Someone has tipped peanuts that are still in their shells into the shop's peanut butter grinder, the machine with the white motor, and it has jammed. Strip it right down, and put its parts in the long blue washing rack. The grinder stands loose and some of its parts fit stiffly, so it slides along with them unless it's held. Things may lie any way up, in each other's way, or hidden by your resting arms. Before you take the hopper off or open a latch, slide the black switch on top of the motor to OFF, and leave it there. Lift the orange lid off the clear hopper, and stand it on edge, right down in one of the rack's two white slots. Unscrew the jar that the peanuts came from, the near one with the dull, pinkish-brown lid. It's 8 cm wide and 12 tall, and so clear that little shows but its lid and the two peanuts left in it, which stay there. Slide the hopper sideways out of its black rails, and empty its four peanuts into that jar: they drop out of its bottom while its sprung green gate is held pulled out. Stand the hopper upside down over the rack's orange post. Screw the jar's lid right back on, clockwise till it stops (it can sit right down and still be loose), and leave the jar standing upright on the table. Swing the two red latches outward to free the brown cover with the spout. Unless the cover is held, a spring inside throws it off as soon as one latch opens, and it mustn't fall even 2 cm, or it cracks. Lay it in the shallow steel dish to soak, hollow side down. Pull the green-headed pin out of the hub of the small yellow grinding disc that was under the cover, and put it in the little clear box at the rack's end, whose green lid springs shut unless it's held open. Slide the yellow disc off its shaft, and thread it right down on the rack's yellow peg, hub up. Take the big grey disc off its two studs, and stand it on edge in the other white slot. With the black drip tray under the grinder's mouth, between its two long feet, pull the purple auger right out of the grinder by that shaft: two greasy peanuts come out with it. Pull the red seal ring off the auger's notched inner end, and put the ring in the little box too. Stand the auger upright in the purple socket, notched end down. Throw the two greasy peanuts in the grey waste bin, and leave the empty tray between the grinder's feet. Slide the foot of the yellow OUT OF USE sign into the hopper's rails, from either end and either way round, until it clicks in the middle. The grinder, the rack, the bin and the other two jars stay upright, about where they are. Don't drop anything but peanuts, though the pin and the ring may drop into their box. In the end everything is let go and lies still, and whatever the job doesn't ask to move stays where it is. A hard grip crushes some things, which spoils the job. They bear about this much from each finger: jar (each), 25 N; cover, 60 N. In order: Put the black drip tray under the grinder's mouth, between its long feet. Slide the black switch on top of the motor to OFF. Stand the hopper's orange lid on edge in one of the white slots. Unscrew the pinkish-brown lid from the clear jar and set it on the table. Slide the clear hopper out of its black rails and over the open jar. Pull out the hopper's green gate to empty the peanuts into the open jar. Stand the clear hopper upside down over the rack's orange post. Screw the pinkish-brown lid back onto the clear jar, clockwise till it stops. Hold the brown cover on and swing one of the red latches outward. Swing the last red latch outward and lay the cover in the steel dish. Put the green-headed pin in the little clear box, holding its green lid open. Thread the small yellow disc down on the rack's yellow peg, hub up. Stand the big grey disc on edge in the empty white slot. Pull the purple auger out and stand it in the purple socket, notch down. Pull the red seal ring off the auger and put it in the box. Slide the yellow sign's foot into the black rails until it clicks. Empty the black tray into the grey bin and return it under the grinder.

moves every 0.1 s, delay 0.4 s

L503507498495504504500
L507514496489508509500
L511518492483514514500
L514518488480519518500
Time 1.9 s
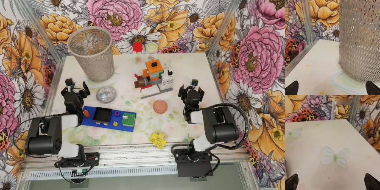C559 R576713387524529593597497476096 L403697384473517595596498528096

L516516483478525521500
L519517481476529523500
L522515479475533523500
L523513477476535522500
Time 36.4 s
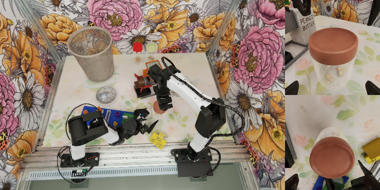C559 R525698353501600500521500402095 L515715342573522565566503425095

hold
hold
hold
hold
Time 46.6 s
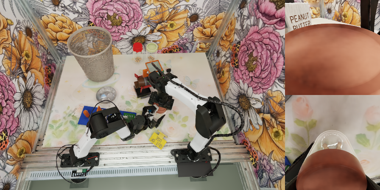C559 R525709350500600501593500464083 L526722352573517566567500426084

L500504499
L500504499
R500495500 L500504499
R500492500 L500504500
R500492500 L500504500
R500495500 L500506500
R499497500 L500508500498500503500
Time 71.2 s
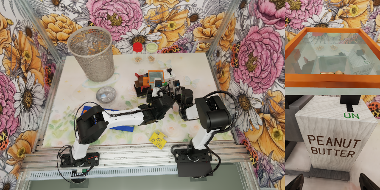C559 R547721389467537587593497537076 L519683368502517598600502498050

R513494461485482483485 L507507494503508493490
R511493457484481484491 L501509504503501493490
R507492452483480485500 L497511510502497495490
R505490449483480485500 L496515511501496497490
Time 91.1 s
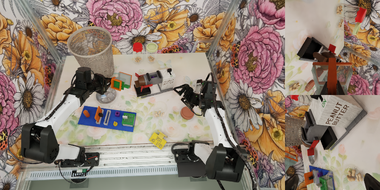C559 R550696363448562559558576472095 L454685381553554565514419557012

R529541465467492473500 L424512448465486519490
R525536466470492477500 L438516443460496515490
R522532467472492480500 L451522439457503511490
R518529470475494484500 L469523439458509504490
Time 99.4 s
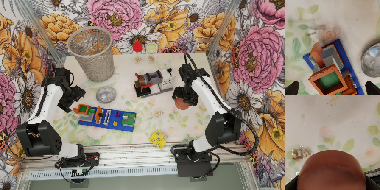C559 R553698352500600503592502461083 L411700354498599517561488579095

R465517506501503501500 L548482514530534508500
R475520508502502502500 L551481514531534507500
R487520507501501501500 L554479514532534506500
R495521502 L557478513533533504500
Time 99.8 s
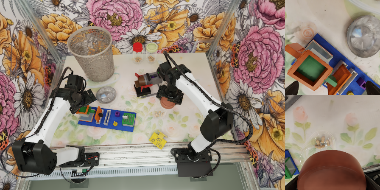C559 R531696350500600502593500464083 L426699353500592539589483543095

R497515501498500499500 L561475512535532502500
R498510500 L565474511536532501500
R497505501 L569470509538531499500
R498505501 L572467508539530497500
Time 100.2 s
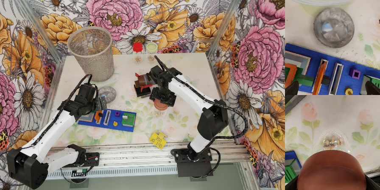C559 R526700351499600503593502463083 L441699352510584554598483508095

R498505500 L576465505540529494500
R498505500 L580465503541528493500
R498505500 L581466499539525490500
R499503500 L580465496538522487500
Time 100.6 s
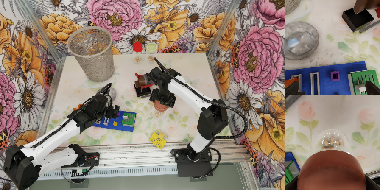C559 R526702351499600503593502463083 L460701350529570565594491468095

L576465494535518483500
L571466493532515480500
L562469494525510477500
L554472496519507475500
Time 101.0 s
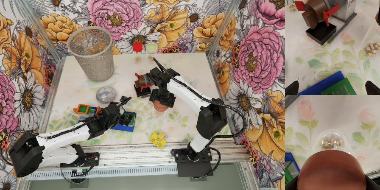C559 R526703351500600502593501463083 L483704346550553568578506438095

L544475498512504473500
L538478500507503472500
L531477503504501473500
L528477504501500474500
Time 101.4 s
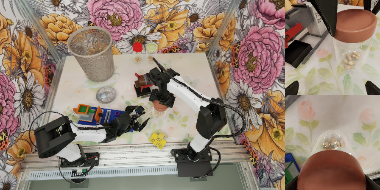C559 R525704351500600502593501463083 L505710342566536566566516426095

L522476504501500478500
L518479503501500482500
L514477502502501486500
L513475501503501487500
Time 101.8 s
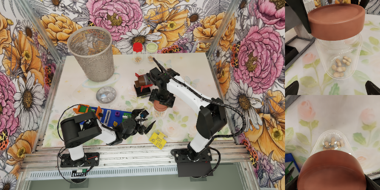C559 R525704351500600502593501463083 L511717342570529565566511425095

L512473501503501488500
L511474501503501489500
L511476500503501490500
L510476500503501490500
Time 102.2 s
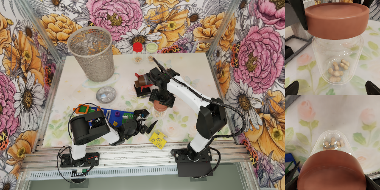C559 R525704351500600502593501463083 L514719343571526566567505426095

L509479500503501491500
L506485500502501494500
L503491500501501497500
L501496499
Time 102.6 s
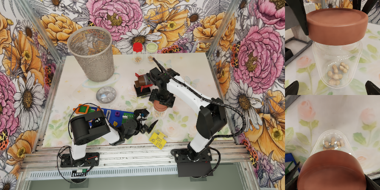C559 R525704351500600502593501463083 L515717343572523566567503426095

hold
hold
R498504500 L504502503
R497509500501500501500 L508506505501500499500
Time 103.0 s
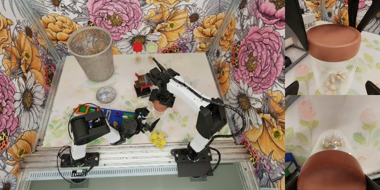C559 R525704351500600502593501463083 L516712343573517566567500426095

R497514500 L512512509
R498519499 L512520511
R499519499 L512522512
R499518500500500500500 L512518513500500502500
R499513500 L512515515
R500508499 L511516517
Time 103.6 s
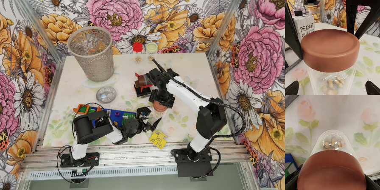C559 R525706350500600501593500463083 L520715345574515566567500425095

R501507498 L509517515
R501507498 L506518513500499503500
R501506498 L502514508500499503500
R501506499 L500511506
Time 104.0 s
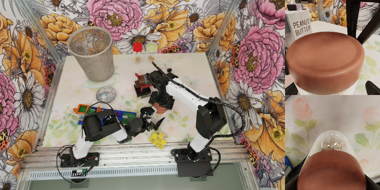C559 R525709350500600501593501463083 L525718348574515565566499425095

R501506499 L498509504
R500504499 L497509504
R500503499 L497509504500500503500
R500503500 L497509504500500503500
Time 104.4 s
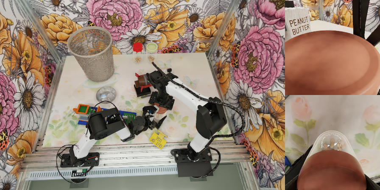C559 R525709350500600501593500463083 L527720350574515566567499425095

R500503500 L497509504
R500503500 L498506502
R500502500 L499503501
R500503500
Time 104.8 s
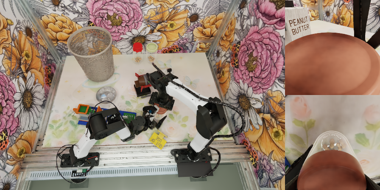C559 R526710350500600501593501463083 L527721351574515565566499425095

R500503500
R500503500
R500502500
R500503500
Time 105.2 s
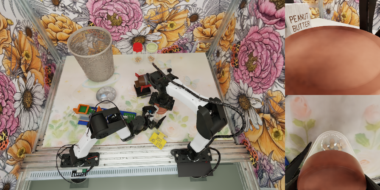C559 R526710350499600501593501463083 L527722351574516566566500425095

R500502500 L500500500499499500495
R500502500 L500500500500499500495
R500503500 L500500500500500500494
R500503500 L500500499499500500494
R500502500 L500500499499500500494
R500502500 L500500499499500500494
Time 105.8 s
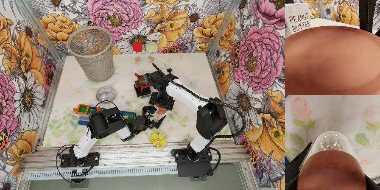C559 R526710350499600501593501463083 L527722351574516566566501425092

R500502500
R500503500
R500502500
R500502500
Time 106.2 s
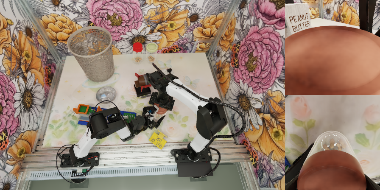C559 R526710350500600501593501463083 L527722351574516566566501425084

R500502500 L500500500500500500495
R500502500 L500500500500500500507
R500502500
R500502500
R500502500
R500502500499514500500
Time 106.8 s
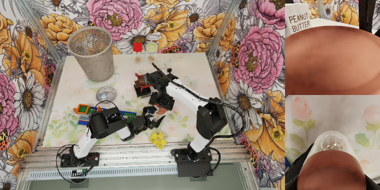C559 R526710350500600501593501463083 L527722351574516565566501425084

R500502500499527500500
R500502500499543500500
R500502499498554501500
R500502499498557501500
R500502499498557501500
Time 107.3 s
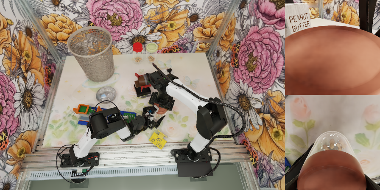C559 R525710350500600502591501459083 L527722351574516565566501425084

R501502499498550501500
R501502499498543500500
R501502499498532500500
R501502499498524500500
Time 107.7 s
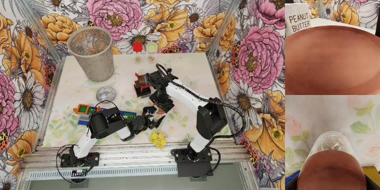C559 R525710351500600502559502419083 L527722351574516565566500425084

R501502499498513500514
R501502498498505499508
R500500499498489499500
R501497499499476499500
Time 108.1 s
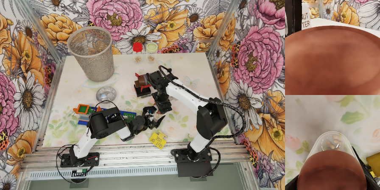C559 R525710352500600502528502404083 L527722351574516565566500425084

R501496499499460499500
R501496499499449499500
R501496499499445499500
R501496499499445499500
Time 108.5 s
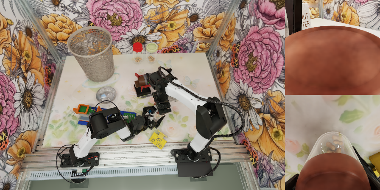C559 R524712352501600502529502404091 L527722351574516565566500425084

R501496499499452499500
R501496499499458499500
R501496499499469499500
R501496498499478500500
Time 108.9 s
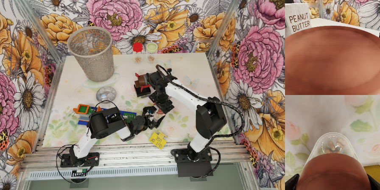C559 R525712351500600502572501430091 L527722351574516565566500425084

R501496498499487500495
R501496498499494500495
R500495499499498500494
R500495499499499500494
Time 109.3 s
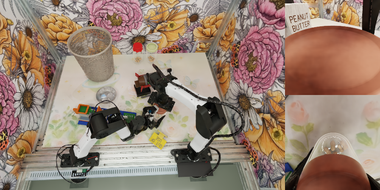C559 R525712350500600502590501456091 L527722351574516565566500425084

R500495500499499501494
R499495500500499501495
R499495500500499501495
R499495500500513501507
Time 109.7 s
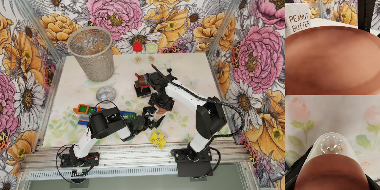C559 R526712350501600501593500462085 L527722351574516565566500425084

R500495501500527501500
R500495501500544501500
R499495502501559502500 L499500501
R497496504502565502500 L497500503
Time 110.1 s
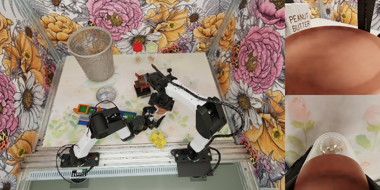C559 R526712350501600501593500462085 L527722351574516565566500425084

R498497504502563502507 L497500503
R499498504501554501500 L498500503
R500500500500500500500 L500500500500500500500
R500500500500500500500 L500500500
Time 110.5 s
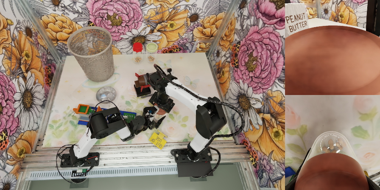C559 R525711350501600500571499429082 L527722351575516564565500424084

hold
R501500500500503500500
R501500500500503500500
hold
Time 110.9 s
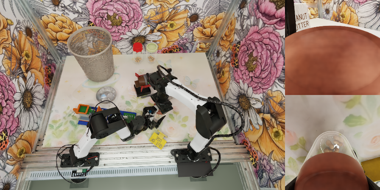C559 R525711350501600500552500415082 L527722351574516565566500425084

R500500500500501500500
hold
hold
hold
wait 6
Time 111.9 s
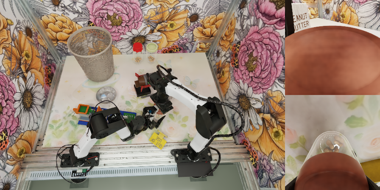C559 R525711350501600500552500415082 L527722351574516565566500425084

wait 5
R500500500500509500500
R500500500500518500500
R500500500500524500500
R500500500500526501500
R500500500500522501500
R500500500500518501500
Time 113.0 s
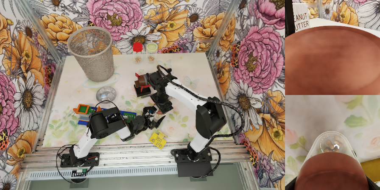C559 R525711351501600500547500412082 L527722351575516565565500424084

R500500500500510500514
R500500500500503500510
R501500500500488500500
R501500501500475499500
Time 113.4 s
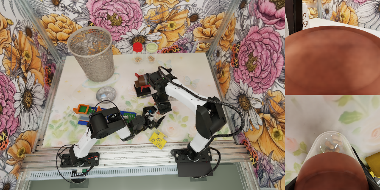C559 R525711351501600500530500405082 L527722351575516564565500424084

R501499501501460499500
R502499501501449499500
R502499501501445499500
R502498501501444499500
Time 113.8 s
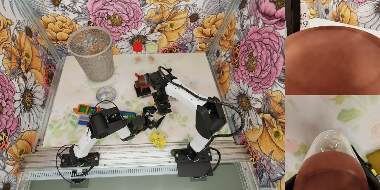C559 R524711351500600500529500404092 L527722351575516564565500424084

R502498501502451499500
R502497502502458499500
R502498502502469499500
R502497502502477499500
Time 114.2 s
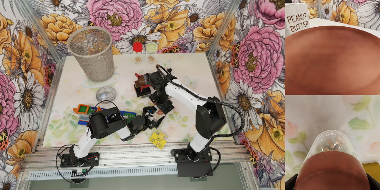C559 R524711350500600500572500430092 L527722351575516564565500424084

R502497501501486500495
R502497501501493500495
R502497502502496500494
R502497502502498500494
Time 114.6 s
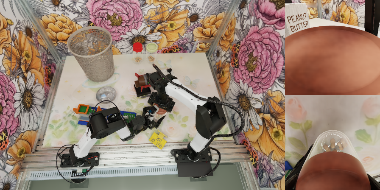C559 R525711349500600500589500455092 L527722351575516564565500424084

R502497502502498500494
R501498502502499500494
R501498502502499500494
R501498502502499500495
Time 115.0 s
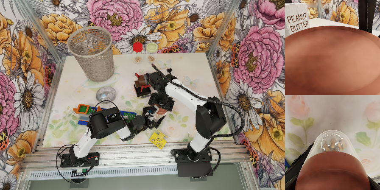C559 R525711349500600499593500462084 L527722351575516564565500424084

R501498502502499500507
R501498502502513500500
R501498502501526500500
R501498501501542500500
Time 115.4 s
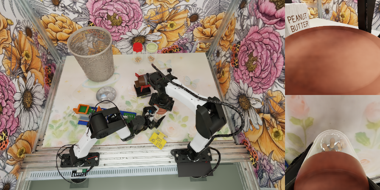C559 R525711349500600499593500463082 L527722351574516565565500424084

R501498501501553500500
R501498501501558500500
R500498503501561501500 L498500503
R500498503501554501500 L498500503500497500500
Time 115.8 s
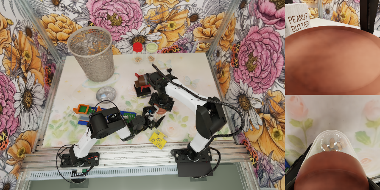C559 R525711349500600499589500455082 L527722351574516565566501424084

R499498502501547501500 L498499502
R499499502501538502500 L498499503
R498499501500529502500 L498499503
R497499499500520502500 L499499502
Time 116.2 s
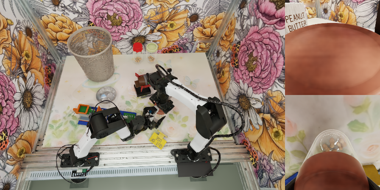C559 R525711350502600500560499420082 L527723350576517563564500423084

R498499498499515502500 L500499502
R498499498499512502500 L500498502
R498499498499511502500 L500498501
R498499498499511502500
